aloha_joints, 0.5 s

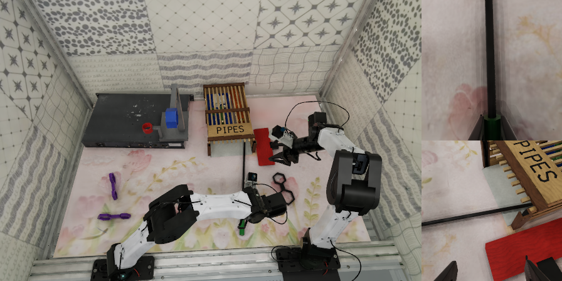R joints -11 101 68 -47 -49 -77, 360 -241 107, 24 72 -65, 95 -32 -2, 67. L joints -76 131 99 -51 -32 -62, 200 -116 21, 52 4 -85, -17 -98 -14, 17. Camera -138 5 928, 57 -1 -82, -5 -100 -2
[-1.318, 2.285, 1.725, -0.897, -0.566, -1.074, 0.19, -0.185, 1.758, 1.192, -0.821, -0.857, -1.341, 0.74]

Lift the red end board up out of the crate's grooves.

[-1.353, 2.235, 1.697, -0.937, -0.559, -1.115, 0.00, -0.185, 1.758, 1.192, -0.821, -0.857, -1.341, 0.74]
